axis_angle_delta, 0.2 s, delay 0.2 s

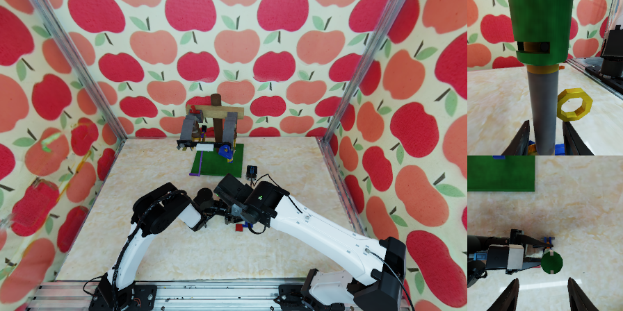R 237 -105 207, 53 -5 -85, -10 -100 0, 52. L 261 -113 66, -18 -98 0, -98 18 -3, 36. Camera -59 -56 798, 65 0 -76, 0 -100 0

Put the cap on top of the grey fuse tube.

right position: -0.9 -0.4 0.8; rotation: -0.59 0.55 -0.59 1.7; gripper: 5.4
left position: -0.4 0.0 0.2; rotation: 0.51 0.20 0.84 1.4; gripper: 3.6
